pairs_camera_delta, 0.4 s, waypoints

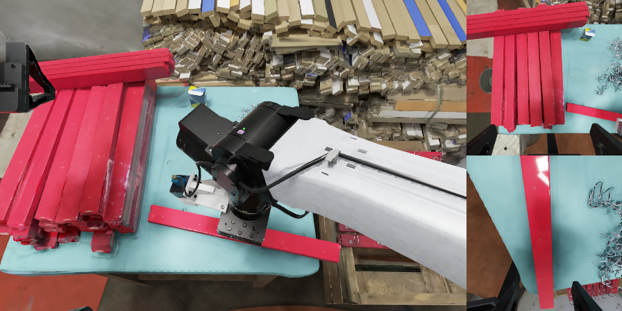R 21 105 473, -1 47 88, 27 -85 45, 54. L -263 -73 321, 0 0 100, 100 0 0, 95. Camera 569, 0 -48 -88

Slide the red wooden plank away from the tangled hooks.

R: position x=-6 y=+26 z=+37 rotation rx=-0.9 ry=-1.0 rz=-3.6 grip=-1
